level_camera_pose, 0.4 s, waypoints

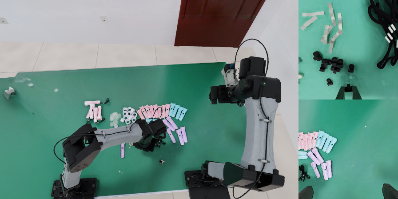R 300 585 375, -4 89 45, 100 2 5, 92. L -19 874 247, 2 100 1, 95 -1 -33, 11. Camera 900, 0 85 52, 100 0 0
R575646344496589545600502505092 L495718312502600501595499467011

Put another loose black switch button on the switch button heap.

R575646344496589545600502506092 L494721313499600499595500469006
